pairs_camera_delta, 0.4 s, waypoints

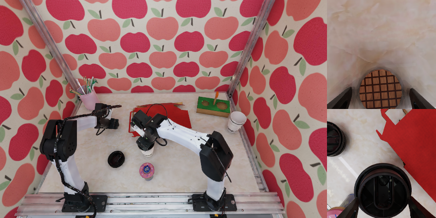R -85 170 808, -23 46 86, 63 -61 49, 70. L -342 103 1029, 6 18 98, 100 5 -7, 79. Camera 861, -2 -65 -76

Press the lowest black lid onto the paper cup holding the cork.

R: position x=+11 y=+24 z=+13 rotation rx=-3.6 ry=+3.0 rz=-3.0 grip=-5 | L: position x=+0 y=-2 z=+0 rotation rx=+0.5 ry=+0.0 rz=+0.0 grip=+1
